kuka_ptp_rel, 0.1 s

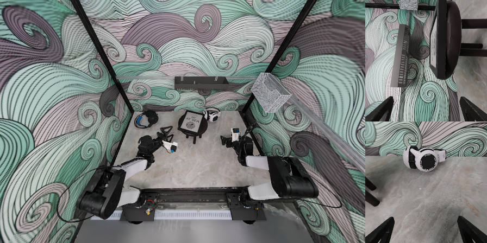R joints -2 88 23 43 -15 -1, 389 -280 102, 90 21 -37, 20 -98 -8, 88. L joints -14 79 24 53 28 90, 351 130 215, 73 -68 -3, -4 0 -100, 88. Camera -54 57 795, 65 0 -76, 0 -100 0

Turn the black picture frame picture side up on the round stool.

L: PTP_REL {A1 -0.06, A2 -0.04, A3 -0.02, A4 -0.02, A5 -0.06, A6 0.00}
L: GRIP(88.4)
